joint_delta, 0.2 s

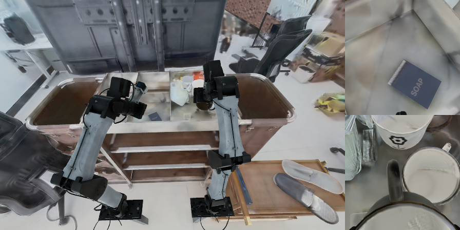R joints 7 107 149 -92 7 8, 394 -205 510, 64 -5 -77, -8 -100 0, 80. L joints -17 90 115 -73 9 10, 355 95 483, 60 -34 -73, -50 -87 0, 0. Camera -107 -41 958, 66 0 -75, -2 -100 -2

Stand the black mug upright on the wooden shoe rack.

R501494503508506502472 L499501496503499497500
